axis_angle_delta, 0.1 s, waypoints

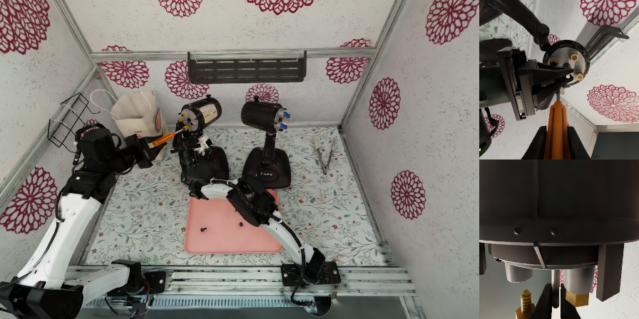R 431 122 337, 76 16 63, 35 72 -60, 7. L 336 166 370, 76 -59 -28, 54 32 78, 20. Camera -159 -76 894, 61 0 -79, -5 -100 -3

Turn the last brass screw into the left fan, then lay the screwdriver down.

right position: 0.1 0.0 0.0; rotation: 0.05 -0.89 0.44 0.5; gripper: 0.0
left position: 0.3 -0.3 0.2; rotation: -0.93 -0.36 0.04 1.7; gripper: 0.0
